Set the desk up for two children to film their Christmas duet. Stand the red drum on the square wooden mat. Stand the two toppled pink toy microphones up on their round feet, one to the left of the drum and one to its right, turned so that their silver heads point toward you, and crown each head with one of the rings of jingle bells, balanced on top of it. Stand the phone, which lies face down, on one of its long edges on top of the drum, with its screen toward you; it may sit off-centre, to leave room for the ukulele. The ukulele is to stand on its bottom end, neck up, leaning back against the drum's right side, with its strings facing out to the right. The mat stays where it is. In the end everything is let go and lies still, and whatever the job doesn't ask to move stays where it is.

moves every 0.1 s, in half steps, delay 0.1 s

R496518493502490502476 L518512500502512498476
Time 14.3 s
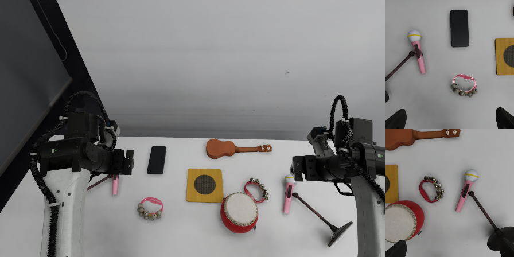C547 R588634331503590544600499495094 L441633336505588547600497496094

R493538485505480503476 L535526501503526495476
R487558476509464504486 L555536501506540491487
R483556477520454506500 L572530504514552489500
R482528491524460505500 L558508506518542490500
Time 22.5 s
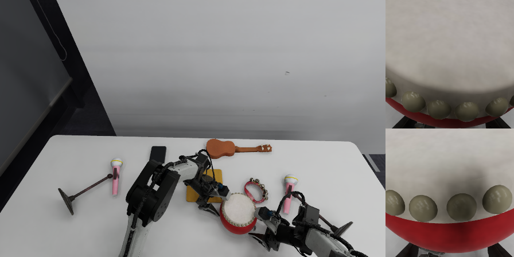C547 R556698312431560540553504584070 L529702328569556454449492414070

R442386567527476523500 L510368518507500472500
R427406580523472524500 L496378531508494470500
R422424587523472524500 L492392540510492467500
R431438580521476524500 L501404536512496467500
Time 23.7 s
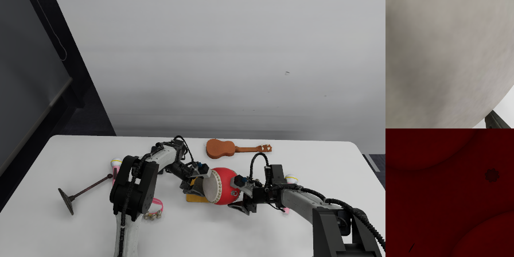C547 R535689336419555520527505596070 L513691345579552468467493406071

R442454583521484514500 L476458552513490485500
R444458577519486514500 L481462547511492485500
R450460565517488515500 L490466539509496486500
R453460559515488515500 L495466536509498486500
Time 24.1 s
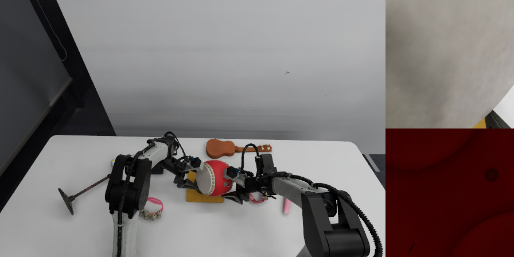C547 R529689344418555515520503598070 L506690352582553476475495403071

R456458554515488515500 L498464529509498486500
R460458545515490515500 L502464522509500486500
R464462536515492515500 L507468515507502486500
R468468533515492515500 L513474512507502486500
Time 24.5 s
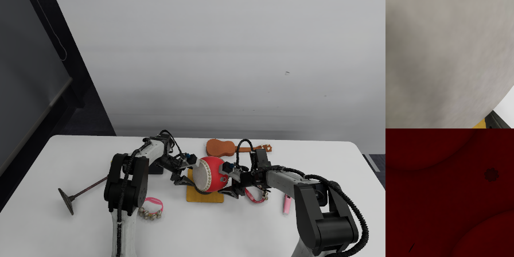C547 R526689349417555513517503598070 L503691355582553479478496403071

R470474533515492515500 L513478512507502486500
R468476535517492515500 L511480514509502486500
R468476535519492514500 L511482514511502485500
R470472535519494512500 L513476514511502485500
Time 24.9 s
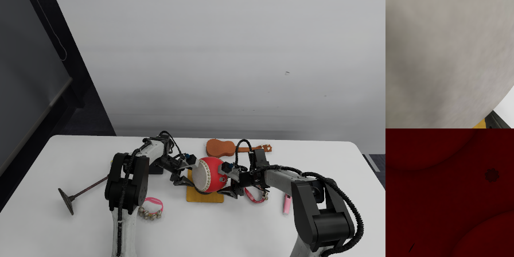C547 R526691349417554511516505599070 L502692355582553478478494403071

R472466534521494512500 L515472513513502485500
R472464534521494512500 L517470513513502485500
R472464534521494512500 L517470513513504485500
R474464534521494512500 L517470513513504485500
R474464534521494512500 L517470513513502483500
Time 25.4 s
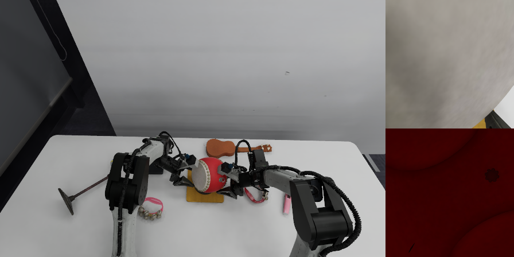C547 R525692349416554511516505599070 L502693356582553478479493403071

R476464531519494512500 L519470512513504485500
R477464529519496512500 L521470512513504485500
R477464529519496512500 L520470510511504485500
R477464529519496512500 L520470510511504485500
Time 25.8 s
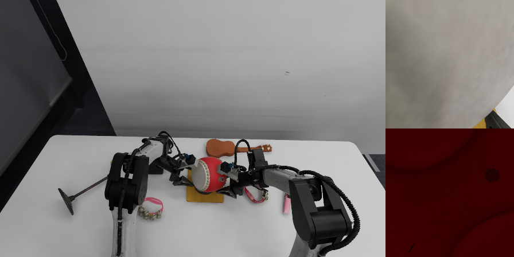C547 R525692350416554511516504599070 L501693356582553479479494402071

R475464528517494513500 L518470507509504486500
R473464526517494513500 L515470505507502486500
R470466522513492516500 L513470503505502487500
R468466521511492516500 L512470500504500489500
R465468517509490516500 L509472496500500490500
R464468513506490517500 L508472490498500492500
R461470508504488520500 L505472487494498493500
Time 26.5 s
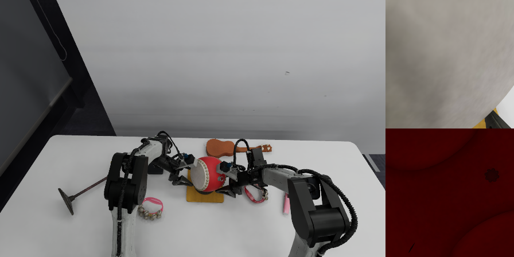C547 R524692351416553510515505599070 L500693356582553480480494402071

R460470504500488520500 L504474481491498496500
R457468501499486523500 L503472477489498496500
R457466499497486523500 L503468475487496497500
R454466497495484524500 L501468473487496498500
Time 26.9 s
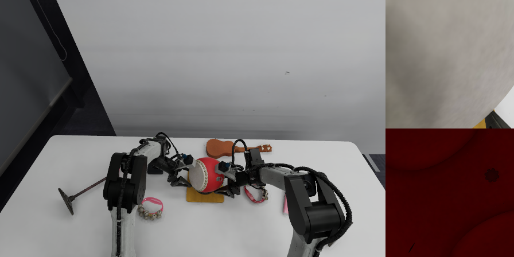C547 R522693350415552506513509599070 L499695355582554479482490402071

R452464495495484526500 L500466471485496499500
R452462495495484527500 L499462474488496500500
R450460496498484529500 L499458474488496500500
R450458496496484529500 L497458474488494500500
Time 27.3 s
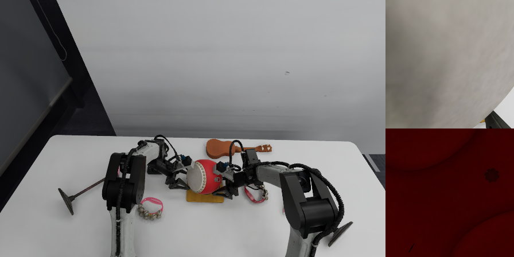C547 R520695348414551500510517598070 L496696353581555478485482403071

R448458496496484529500 L495456475488494500500
R448458496496484529500 L495456476486494501500
R450458496496484531500 L497456476486494501500
R450460496496484531500 L497456476486494501500
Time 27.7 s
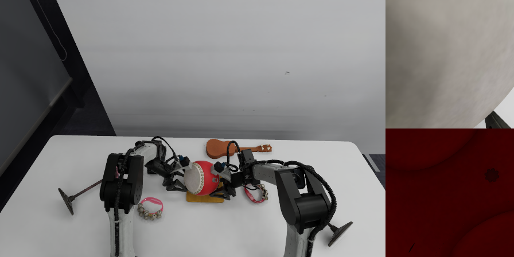C547 R517696347412548494506524597070 L493697351579556477489475404071

R450460494496484531500 L497456476488494500500
R450458494496484531500 L498456478488492500500
R452458494496484529500 L500456478487492498500
R454458495496484529500 L502456479487492498500
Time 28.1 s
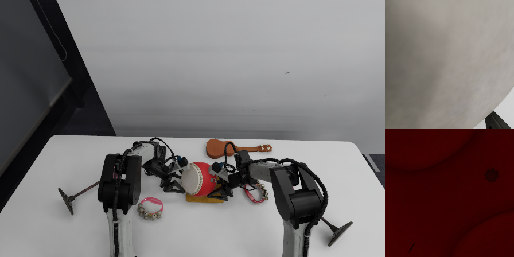C547 R514697346411543488502530595070 L490697349578558476494469405071

R456458495496486529500 L502458479487494498500
R456458495496486529500 L504458481489494498500
R458458492496488529500 L504458481489494498500
R458458494498488529500 L504458481491494498500
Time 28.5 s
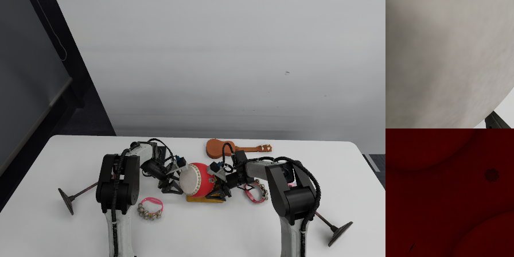C547 R512698345410540483498535594070 L488697348577559475498464407071

R458458494498488529500 L505458483491494498500
R458458496500488529500 L505458485491494498500
R460460496500490529500 L507460484493496495500
R464460495501490526500 L511462485495498495500
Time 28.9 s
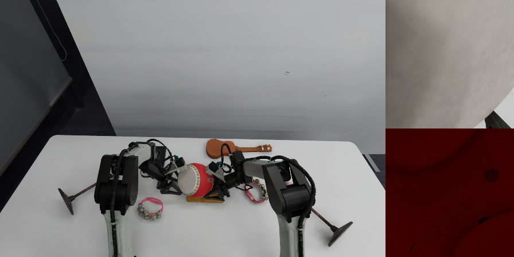C547 R511698345409537480495538592070 L487697347576560475501460408071

R467460497503490526500 L512462487497498495500
R467460499505492524500 L512462487499498494500
R467460497505492524500 L514462489499500494500
R467460497505492524500 L514462489499500494500
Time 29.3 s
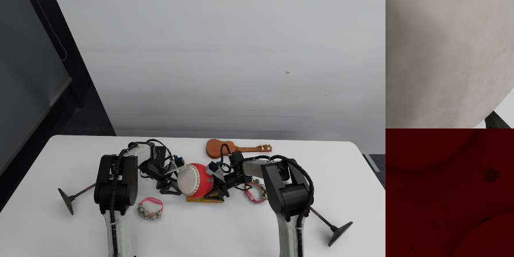C547 R510698345409536479494540592070 L486697346576560474502458409071

R469460498505492524500 L514462489501500494500
R469460498505492524500 L514462489501500494500
R469460498505492524500 L514462489501500494500
R471464500504494522500 L514466491501500494500
R475468499504494520500 L513470493
R480472500504496518500 L511474496
R482476500503496514500 L512476498
R488480500502498512500 L512478498499500496500
R492484502502498510500 L512482500500500498500
R499488504501498506500 L513482503498500500500
R505492505501500504500 L513484505497500505500
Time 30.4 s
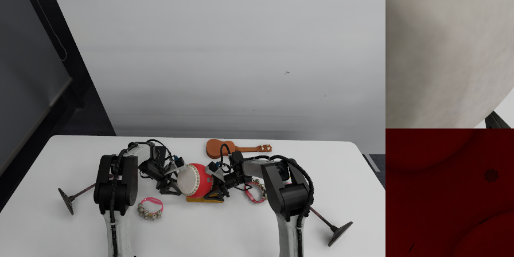C547 R510698345409536479494540592070 L486697346576560474502458409071

R507492507 L513482505497500507500
R509492506 L514482507496500509500
R510492508 L514480507496500511500
R510492508 L512478508497500513500
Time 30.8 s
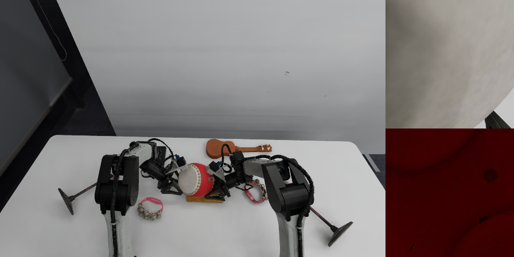C547 R511698345409536479495540591070 L487696346575561473504456410071

R512494508 L509478506495500513500
R512494508 L509476506495500515500
R514494509 L509476506495500515500
R514494507 L509476506495500515500
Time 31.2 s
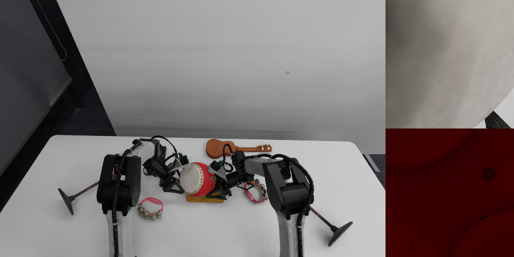C547 R513698346409536479494539592070 L489696347571565471507454412071

R516494507 L509476506495500515500
R515494505 L509476504493502516500
R515494505 L507478505493502516500
R515494505 L507480505493500514500
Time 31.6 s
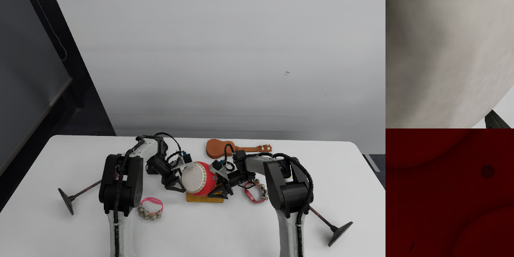C547 R515698347409536479494538592070 L490694348566569470510452413071

R513494503 L507482503493500514500
R513494503 L507484503495500513500
R513494505 L505484503495500513500
R513494505 L505484503495500513500
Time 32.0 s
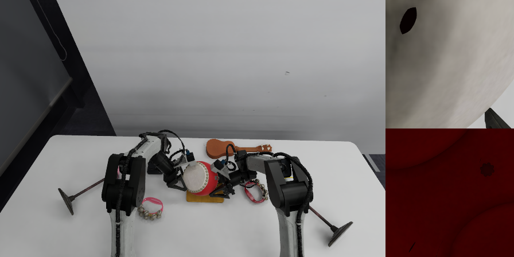C547 R516698347409536478493538592070 L491693348562571468512450414071

R511494506 L503486504494500511500
R511492504 L502486502496500511500
R509492504 L500490500498502509500
R509492502 L500490500497502507500
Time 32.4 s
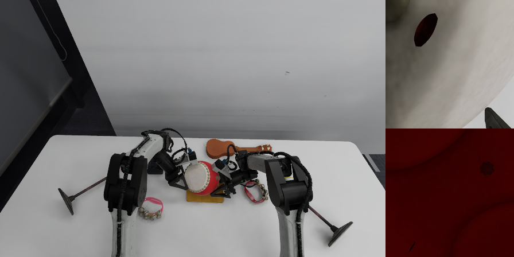C547 R517698348409535478493538592070 L492692348560573466515449415071

R507492505 L498490502499502506500
R507492505 L498492502
R507492505 L498494502
R505492505 L498496500
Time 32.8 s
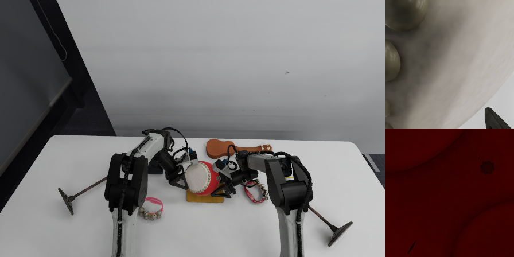C547 R517698348409536478493538592070 L492691348558574465515448416071

R505492503
R502492502
R500494502
R500494502
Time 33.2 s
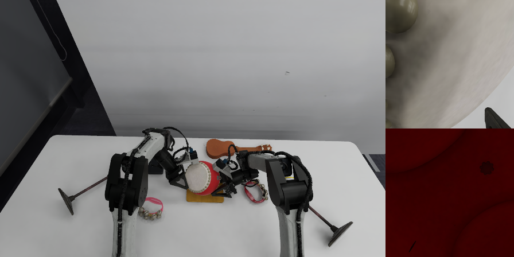C547 R518698348409535478493539592070 L492690348558574465515448416070

R500494502
R500496502
R498496502
hold
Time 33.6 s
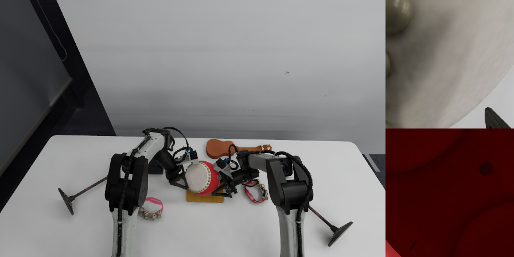C547 R518698348409535478493539592070 L492690348557574465515448416070

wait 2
R500498502
R505500503
R511500506 L498502500
R518500509
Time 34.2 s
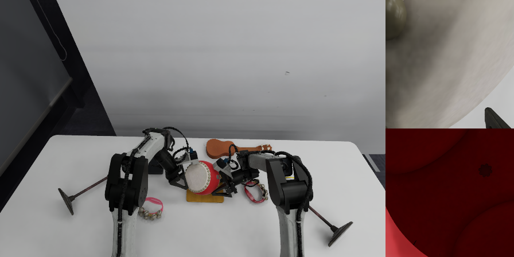C547 R518697348409534478493539592070 L492691348557574465516448416070

R524502507502500498500
R527506503503498493500
R528512498506496489500
R528520496509492484500
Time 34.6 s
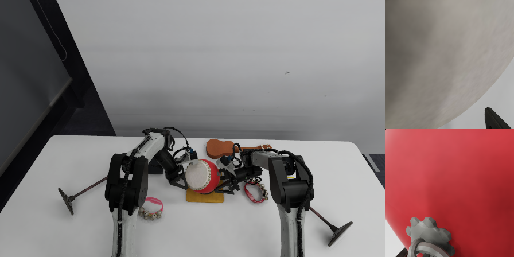C547 R521695351407533481494537593070 L492691348557574465516448416070

R530526496512490479500 L498502500
R534532495515490474500
R535536493519488472500 L496500499500500500500
R537536492522488467500 L496500499
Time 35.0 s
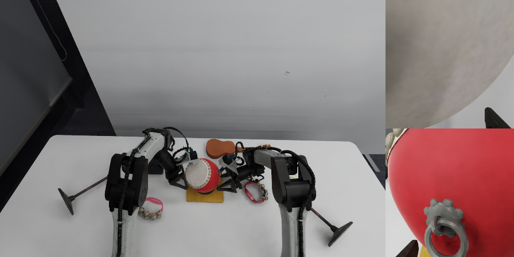C547 R524695353408535482493531595070 L492691348557575465516449416070

R538534494526486466500 L493496497
R540530498528486466500 L491494494
R541526502532486465500 L486490493
R540520504534488467500 L482486489498502502500
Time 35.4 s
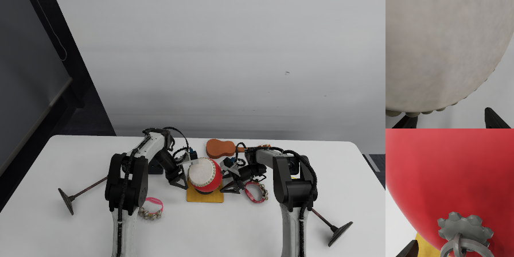C547 R528699353412544481492525597070 L492691348557575465515449416070

R536514507534488468500 L477480486
R534510505533488471500 L471476488
R532510506529490474500 L467472488
R531510504525490474500 L467468488
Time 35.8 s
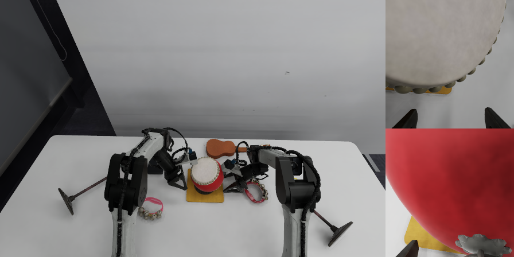C547 R531701354417553483490516598070 L490690347557574463515447417070

R531510504523492475500 L467466486
R529506504524492477500 L469464486
R523504503522494479500 L475470487
R527506503520494480500 L475472487
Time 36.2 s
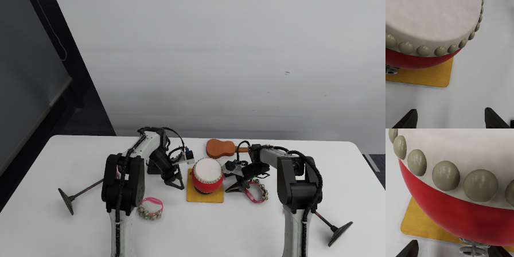C547 R533702354419557485488510599070 L488688347557574464515447417070

R529508504520494478500 L475476487
R533510503518494478500 L475476487
R536510505518494478500 L475476489
R529508504516496478500 L479478488
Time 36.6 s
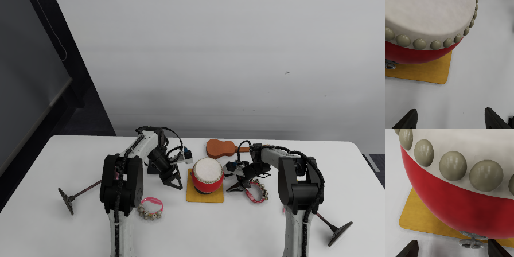C547 R535702355420559486487506599070 L486687346557573463515447417070

R525506503514496479500 L482480489
R521504502512496481500 L484482491
R519504502512496481500 L484484491
R519502502511496482500 L484484491
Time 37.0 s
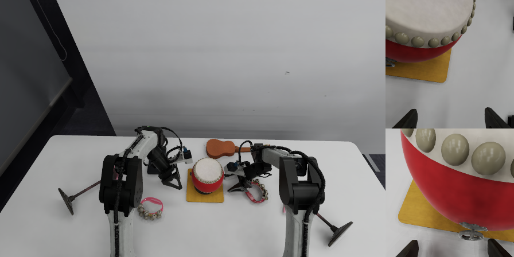C547 R536703355421560486487505599070 L486686346557574463515447417070

R519502502511498482500 L486486493
R516504501509498484500 L491490494
R514508499505498487500 L497498496
R510514498502498489500
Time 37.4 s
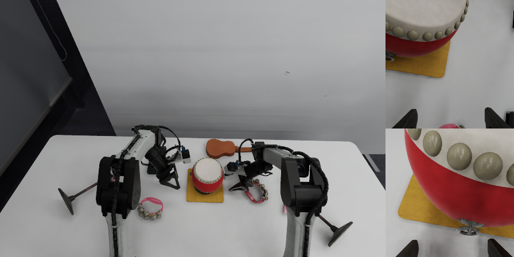C547 R537701356424564489486501599070 L484684345556575464515448416070

R507514496499500494500
R503508495
R499504496
hold
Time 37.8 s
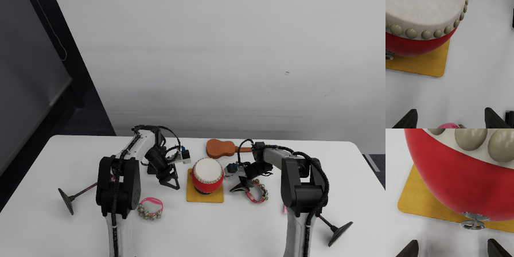C547 R538703355427567489485501599070 L484684345556575464515448416070

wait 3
R496492503498504502500 L509512513512502500500
R493486507498506502500 L518522527526506497500
R489476515500512502500 L529534543544510493500
R486468521500518502500 L536536564559512490500
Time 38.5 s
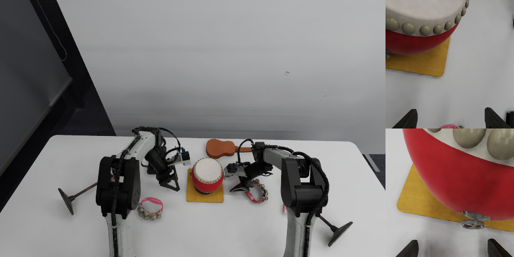C547 R538703356427567489486501599070 L484686344556575465515449415070

R479460525500520502500 L544536575569514488500
R475458528500520502500 L548534584573516485500
R466468521499516504500 L551532590574516485500
R460476516497512505500 L554530595576516484500
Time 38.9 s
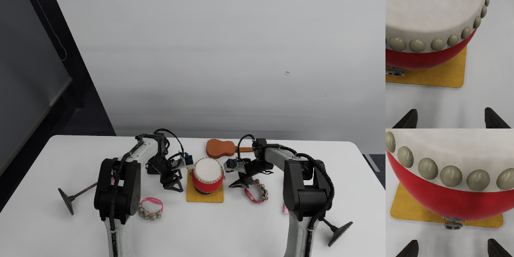C547 R537698359427568496495500600070 L488693349557579478508468406070

R461484510497508505500 L564516583564512485500
R465486509499506504500 L570502573553508487500
R469486506501504504500 L563486561541506490500
R471484506501504506500 L551482549529502490500
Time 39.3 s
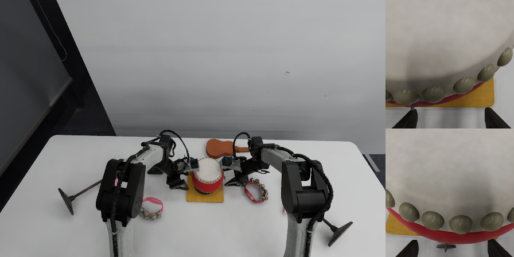C547 R533698360427568498498501600070 L494699355559580491501489401070

R470482504502502508500 L539478539522500489500
R470478504502500510500 L538474535520500486500
R467474501503498514500 L543470530517502482500
R461472498503494516500 L550466525516504480500
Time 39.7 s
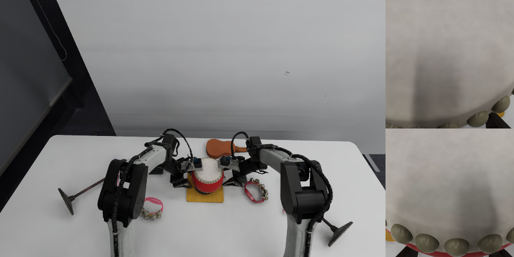C547 R532698360427568499500502600070 L497699357560580495500493400070

R460468494504498518500 L550464525516510478500
R457464490504502520500 L552462524516516478500
R456464484506510517500 L550462525516524478500
R456464483506518517500 L548464527516532478500
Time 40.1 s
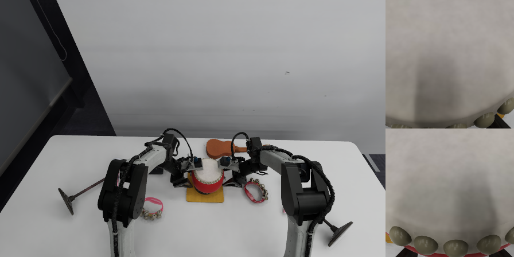C547 R531697359426567501502502600070 L497698357560580495499494400070

R454464487509524516500 L545476519510540480500
R453466491511528516500 L542490514506544480500
R452462494511532516500 L540490514504546479500
R450460496513532516500 L539488512504546479500
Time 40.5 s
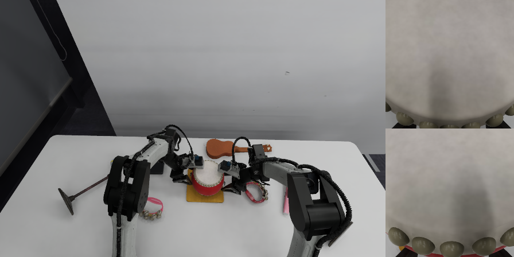C547 R531697354427568512518502598070 L498696359559580487483496402070

R452460504513522516500 L539486510504536479500
R451458510515518515500 L538486505502530479500
R451458512515516515500 L537486503500528480500
R451458510517518515500 L539490500498530480500
